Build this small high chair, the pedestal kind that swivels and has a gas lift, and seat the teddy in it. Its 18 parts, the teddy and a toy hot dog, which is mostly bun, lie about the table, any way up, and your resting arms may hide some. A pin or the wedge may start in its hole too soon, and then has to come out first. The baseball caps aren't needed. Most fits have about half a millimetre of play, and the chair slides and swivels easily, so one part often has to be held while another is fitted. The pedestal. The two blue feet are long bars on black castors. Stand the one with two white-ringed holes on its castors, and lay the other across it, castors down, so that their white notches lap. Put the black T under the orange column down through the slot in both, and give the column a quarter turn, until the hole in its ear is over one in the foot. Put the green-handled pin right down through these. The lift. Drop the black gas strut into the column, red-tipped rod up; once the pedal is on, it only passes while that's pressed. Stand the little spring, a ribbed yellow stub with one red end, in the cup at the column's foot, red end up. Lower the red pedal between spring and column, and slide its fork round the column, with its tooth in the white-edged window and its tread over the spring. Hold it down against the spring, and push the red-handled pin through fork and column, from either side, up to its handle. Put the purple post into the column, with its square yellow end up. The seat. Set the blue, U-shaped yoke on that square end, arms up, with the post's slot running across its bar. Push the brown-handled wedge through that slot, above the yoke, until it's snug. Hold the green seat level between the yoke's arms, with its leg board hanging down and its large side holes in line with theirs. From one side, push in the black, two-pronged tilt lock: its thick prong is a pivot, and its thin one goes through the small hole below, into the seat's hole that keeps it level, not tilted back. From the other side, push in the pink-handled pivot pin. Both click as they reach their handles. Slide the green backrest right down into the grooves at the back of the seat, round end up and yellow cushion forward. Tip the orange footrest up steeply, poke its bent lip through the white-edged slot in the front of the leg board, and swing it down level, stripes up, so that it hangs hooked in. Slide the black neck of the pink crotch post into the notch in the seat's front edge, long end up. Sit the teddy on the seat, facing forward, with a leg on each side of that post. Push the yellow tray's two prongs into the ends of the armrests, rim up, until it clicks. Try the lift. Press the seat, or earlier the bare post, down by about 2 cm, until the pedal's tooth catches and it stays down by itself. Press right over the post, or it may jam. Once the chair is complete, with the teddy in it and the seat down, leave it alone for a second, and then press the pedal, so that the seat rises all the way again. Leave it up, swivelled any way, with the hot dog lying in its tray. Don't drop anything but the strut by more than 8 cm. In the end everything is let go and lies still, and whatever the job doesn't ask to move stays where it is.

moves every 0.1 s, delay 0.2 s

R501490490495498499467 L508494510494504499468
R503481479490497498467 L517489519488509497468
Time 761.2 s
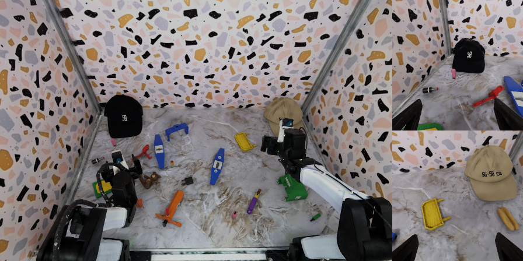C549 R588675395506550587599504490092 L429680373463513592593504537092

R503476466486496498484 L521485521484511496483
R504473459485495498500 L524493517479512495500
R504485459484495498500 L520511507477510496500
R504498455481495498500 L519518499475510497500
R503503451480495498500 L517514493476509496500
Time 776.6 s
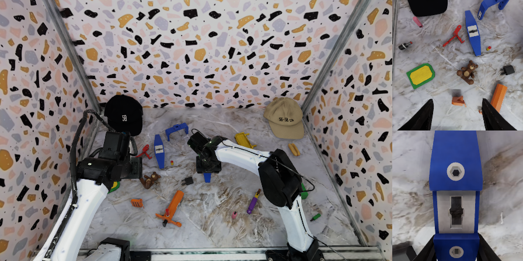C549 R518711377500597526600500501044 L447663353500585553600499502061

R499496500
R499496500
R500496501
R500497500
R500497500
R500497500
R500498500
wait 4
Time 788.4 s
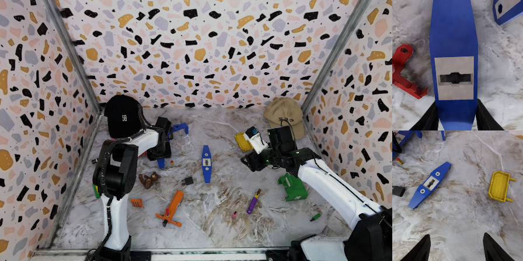C549 R555675372461575554581500559063 L464711395495597524598500520044

L499487498499501500490
L499474496498502500490
L489457490496507500490
L479441485495512501490
L472435481496518500490
L469429478498523499490
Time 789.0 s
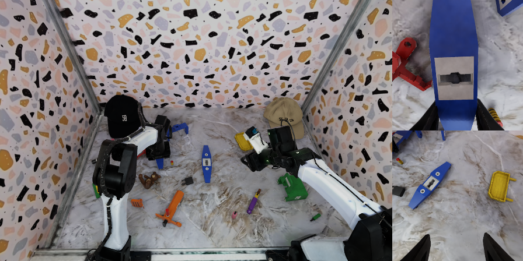C549 R555675372461575554581500559063 L462708391496599514599502516044

L478430482503526498490
L489433489506529496490
L500442496508530496490
L506449500509530495490
L513455502510531494490
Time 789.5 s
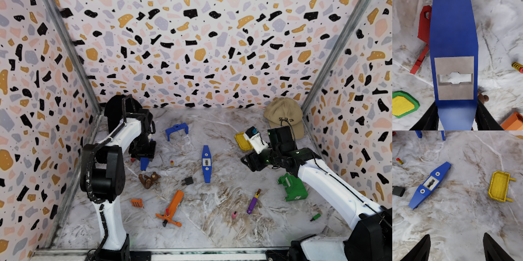C549 R555675372461575554581500559063 L451695382500600500600500491044

L518457504510531494490
L522459508512531493490
L525461511513530493490
L530466513512530493490
L534470513511530493490
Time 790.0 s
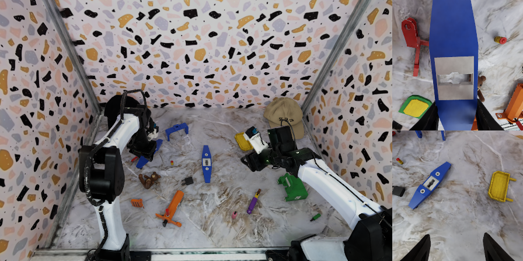C549 R555675372461575554581500559063 L454690380505600497591494458044

L537475515511530492490
L539481515510530492490
L542484514510530492490
L544484515510530491490
L548484516511530490490
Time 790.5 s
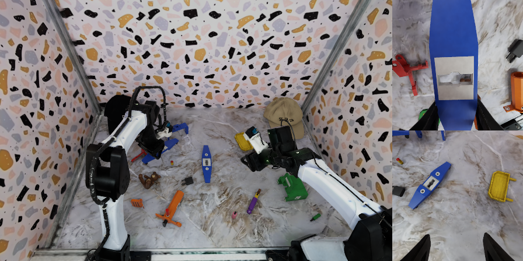C549 R555675372461575554581500559063 L464688382508600497571492430044

L551485516512529490490
L554487515512529489490
L557488514512529489490
L545484514511521489490
L545485514512520489490
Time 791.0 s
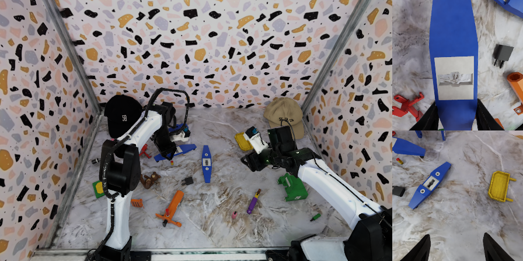C549 R555675372461575554581500559063 L481693384511599494540490409044

L548486513512520488490
L544486513512518489490
L549490512512519488490
L551491510511519487490
L551490510511518487490
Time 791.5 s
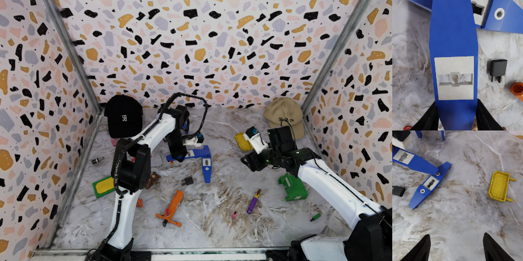C549 R555675372461575554581500559063 L490698384512599494522492403044

L544485511510514487490
L537485510510511488490
L532484509509508488490
L530485508509507488490
L528487507508506489490
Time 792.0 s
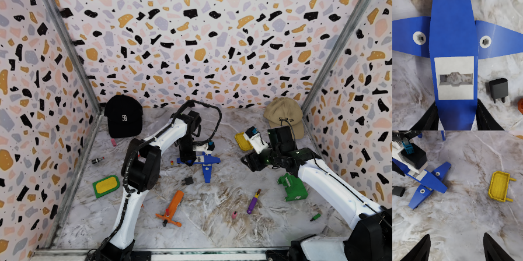C549 R555675372461575554581500559063 L500703384514599494507493400044

L525489505507505489490
L525490502505506490490
L525490501505506490490
L525488502505505490490
L525487503506505490490
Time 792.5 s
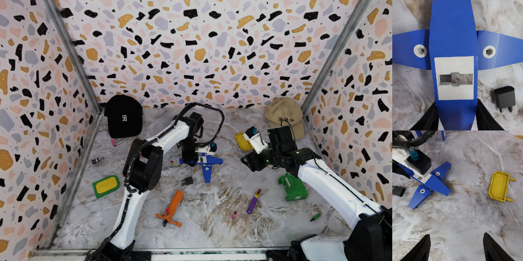C549 R555675372461575554581500559063 L503707384515599496503495400044

L523486502505505490490
L521485502504504490490
L519484501504504490490
L518484501504503491490
L518484501504503491490
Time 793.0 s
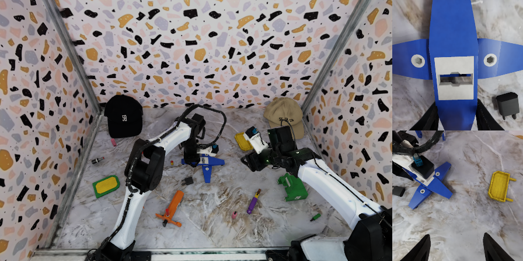C549 R555675372461575554581500559063 L504707385516599497502496400044

L517484501504503491490
L516483501503503492490
L513483501503502493490
L510483500503502495490
L507484501503501496490
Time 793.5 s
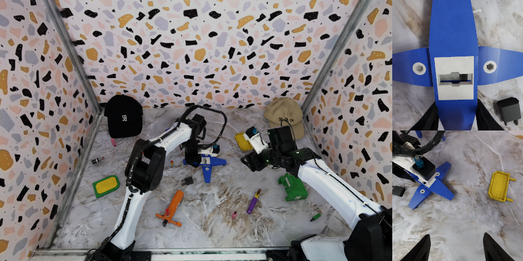C549 R555675372461575554581500559063 L507708385520598497500497400044

L504484501502501497490
L502486501502500498490
L498491503
L497495504
L497498504
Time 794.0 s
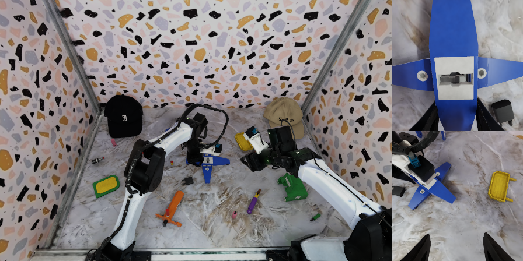C549 R555675372461575554581500559063 L509704384524597497498498400044

L498500503
L498500503
L499500503
L499500503
L499500503
L499500503
L499501502
L499502501
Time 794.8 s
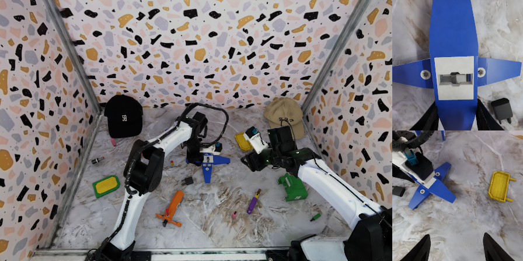C549 R555675372461575554581500559063 L510703384524597498498499400044

L499503500
L499502500
L499502500
L500502500
L498505502
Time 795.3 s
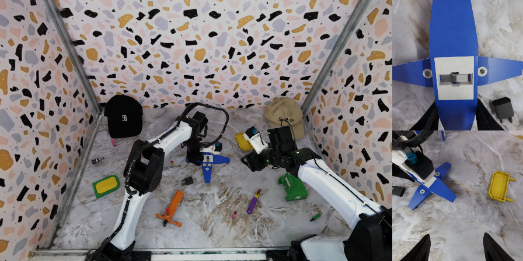C549 R555675372461575554581500559063 L509703385524597499498500400044

L495508504500499500490
L496512504
L496516504
L496519503
L496522500
L496522499
L496522499
L496522500
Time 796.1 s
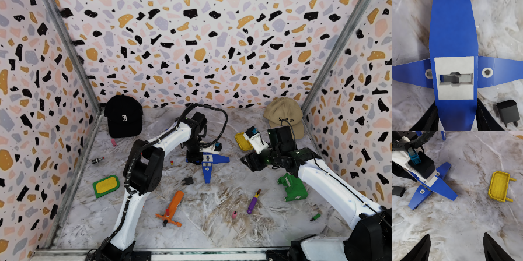C549 R555675372461575554581500559063 L509705386524597501498501400044

L496523500
L496520499
L496519499
L496518499
L495517499
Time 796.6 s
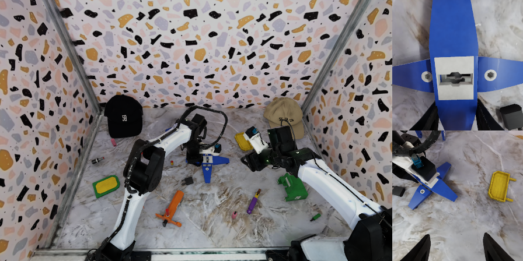C549 R555675372461575554581500559063 L509707386525597501498502400044

L495517498498499502490
L495517498497499502490
L496515498497499502490
L496514498497500501490
L496514498497500501490
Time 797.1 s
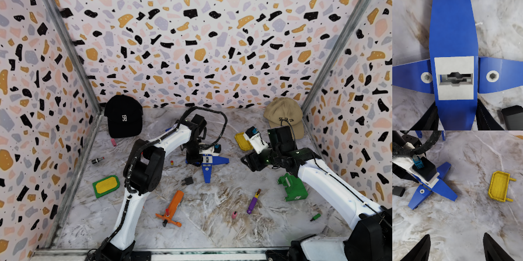C549 R555675372461575554581500559063 L509708386525597502499502400044

L497513497
L499511497
L500511497
L500511497
L500510497
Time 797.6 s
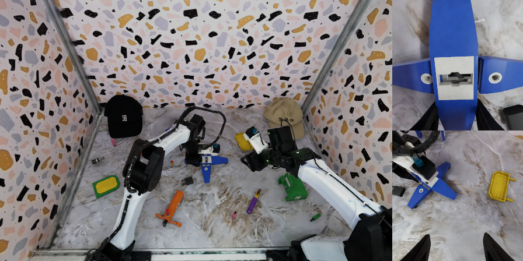C549 R555675372461575554581500559063 L508708386525597501500501400044

L500510497
L500510497
L500510497
L500510497
L500510497
L500510497
L500510497
L500510497
L500506497
L501503496
L499500498
L497496499499500501490
L496493500
L496490501500500500490
L496490501
L496490501
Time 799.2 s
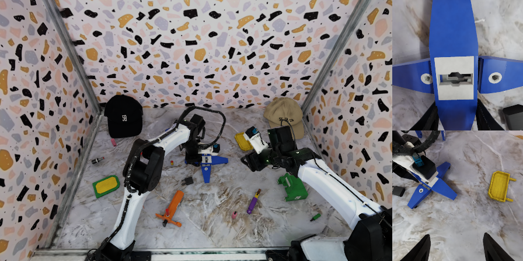C549 R555675372461575554581500559063 L508708386526597501500501400044

L496490501
L496490501
L496490500
L497490500
L498489501
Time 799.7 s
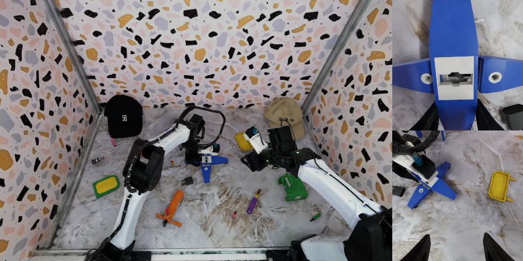C549 R555675372461575554581500559063 L508709386525597500499500400044

L500487502
L501487503
L502488503503500499490
L502489504503500499490
L502490504503500499490
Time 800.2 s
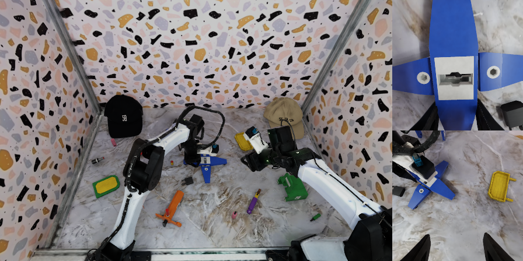C549 R555675372461575554581500559063 L507709386524597498500498400044

L503491503503500499490
L503492503503500498490
L503493502
L503493502
L503493502
L503495502
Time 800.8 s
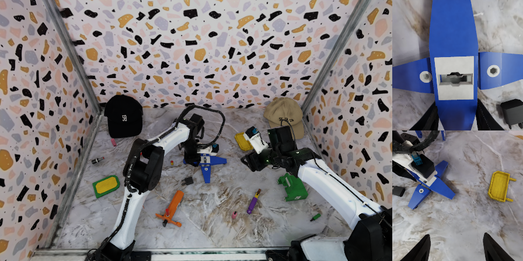C549 R555675372461575554581500559063 L507707386523597499500499400044

L502499501
L502502500
L501503498
L501503498
L500503497
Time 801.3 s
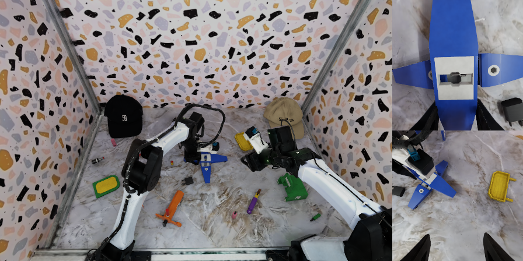C549 R555675372461575554581500559063 L507705387525597502500502400044

L500503497
L500502498
hold
hold
hold
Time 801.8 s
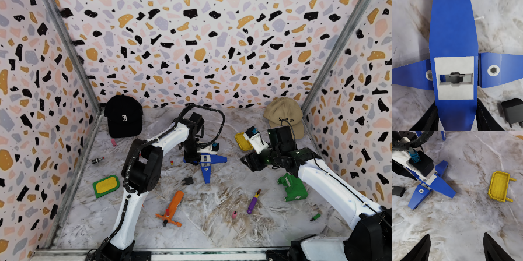C549 R555675372461575554581500559063 L507706387524597501500501400044

L501500498499499500490
L501501497499497501490
L501501495499496501490
L501501494499496501490
L501500493499496501490
L501499495500497500490
L501498497
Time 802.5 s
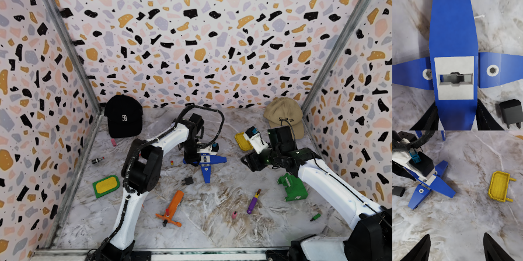C549 R555675372461575554581500559063 L506707385524597500503499400044

L502498498
L503498500
L503499500
L502499499
L502499499
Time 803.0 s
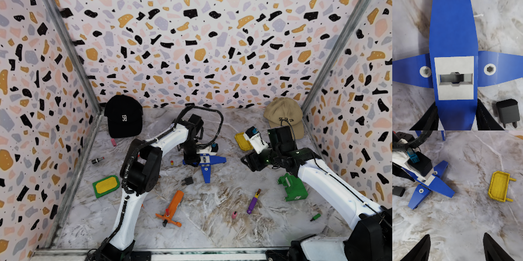C549 R555675372461575554581500559063 L506707385524597501505499400044

hold
hold
hold
hold
hold
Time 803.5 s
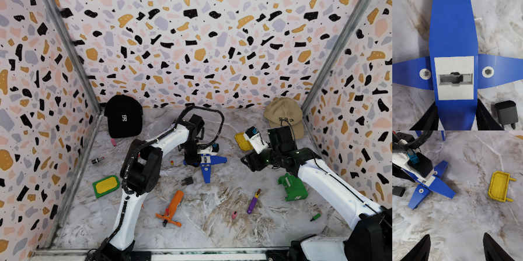C549 R555675372461575554581500559063 L507707384524597501505500400044

L500502500
L501504500
L500503500
L500502500
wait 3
L500503501
L500504500
L500504500
L500504500
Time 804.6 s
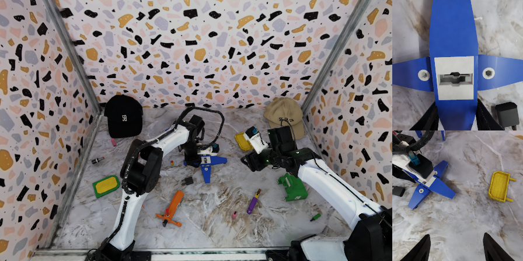C549 R555675372461575554581500559063 L507707384524597501505500400044

L500502500
L500502500
L500502500
L500502500
L500502500
L500502500
L499502500
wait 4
L500503500
L500504500
L500504500
L499503500
L499503500
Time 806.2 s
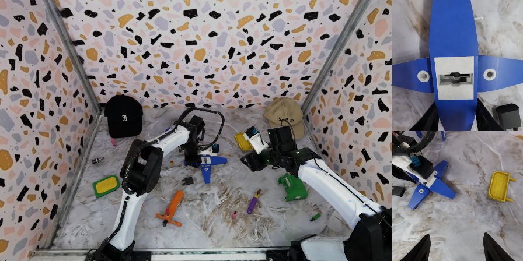C549 R555675372461575554581500559063 L507708384524597502505501400044

L499503500
L499503499
L500503499
L500502499
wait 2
L500504500
L500507500
L500508500
L500510500
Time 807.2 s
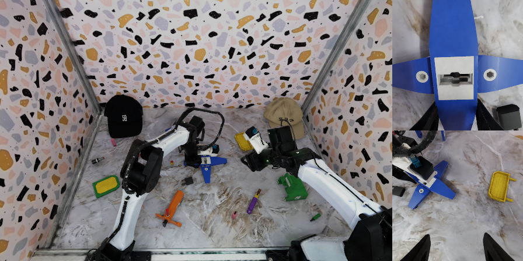C549 R555675372461575554581500559063 L507708384524597502505501400044

L500512500
L500512500
L500511500
L500509500
L500508500
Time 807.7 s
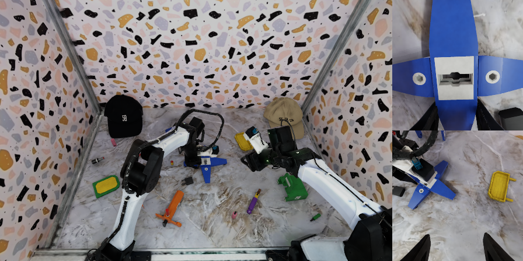C549 R555675372461575554581500559063 L507710384525597502505501400044

L500508500
L500508500
L500508500
L500506500
L500505500
L500505500
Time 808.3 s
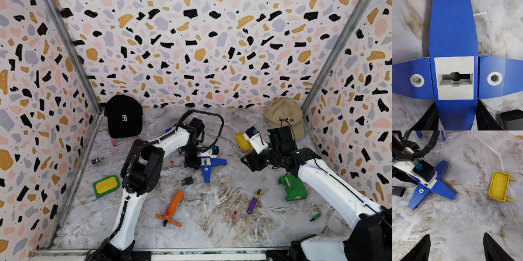C549 R555675372461575554581500559063 L507711384524597502505501400044

L500504500
L500505500
L500504500
L500504500
L500504500
L500504500
L500504500
L500504500
L500504500
L499503501
L498501502
L498501501500499501514
L499501501500500501512
L499501500500500501509
L495497495
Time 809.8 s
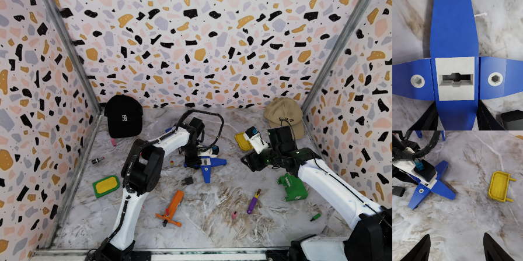C549 R555675372461575554581500559063 L508712386526597503505502400055

L494493495
L494493495
L491483494
L487473492499500503500
L489460480500504507500
L491448469502508510500
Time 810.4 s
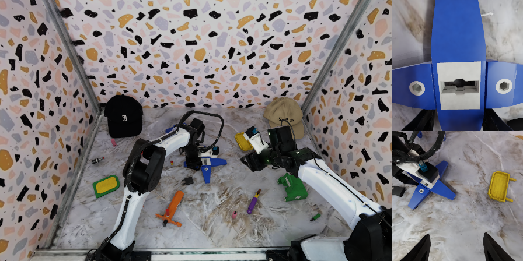C549 R555675372461575554581500559063 L507712384524597500505499400055

L494449460503512513500
L498457453504514514500
L496471452502514514500
L489482451501513516500
L484487451501513517500
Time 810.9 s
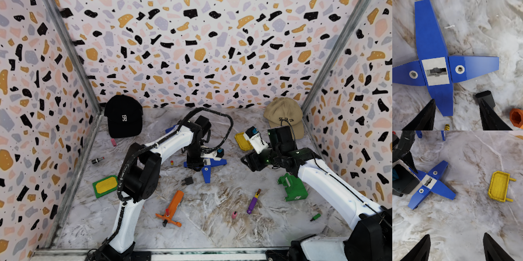C549 R555675372461575554581500559063 L510698373516599503491504400055

L482487457501512516500
L481484457503513516472
L481483456504514516472
L479485461503512515486
L476485461504513515500
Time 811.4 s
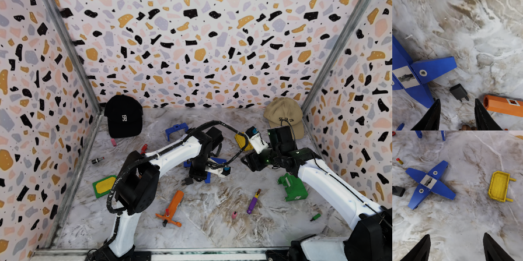C549 R555675372461575554581500559063 L509694357502600504474504404028

L473486460505515516500
L473488466504512515500
L473486466505514515500
L470487465506515516500
L471490472505512514500
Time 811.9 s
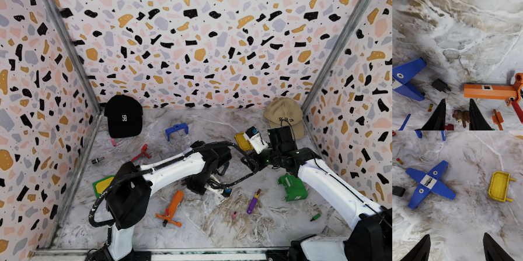C549 R555675372461575554581500559063 L506691342491599510456505410028

L469488472506514515500
L467487472507515516500
L460488468508518518500
L459487468508519518500
L465489481507514515500
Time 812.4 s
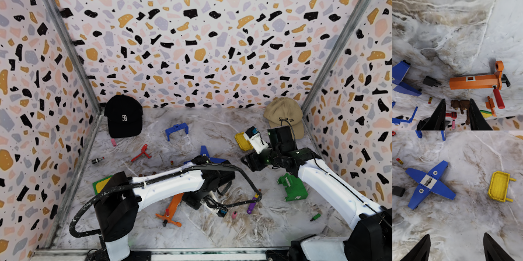C549 R555675372461575554581500559063 L500688330480596519439503421028

L466490487507513514500
L467493489508513514500
L465493487508513514500
L472492491506510511500
L474494495505507510500
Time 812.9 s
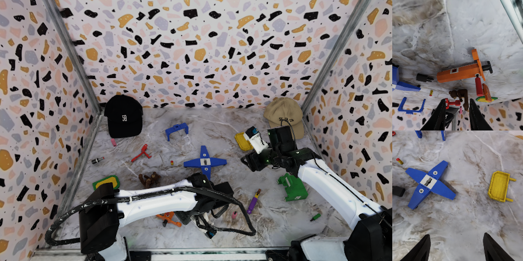C549 R555675372461575554581500559063 L492687322474592530425501433028

L475498497505506509500
L474500496504506509500
L477499496504507508500
L480497497504506507500
L480498497504506507500
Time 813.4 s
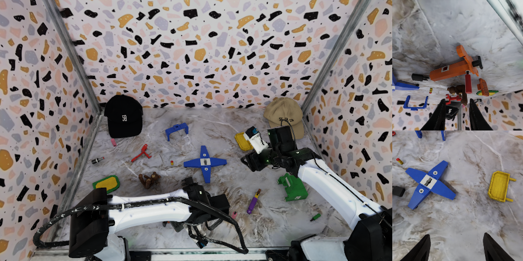C549 R555675372461575554581500559063 L487688319472590535421499439028

L480499497504506507500
L482498498504505506500
L485496500504504505500
L487496502504502504500
L487496503503502505500
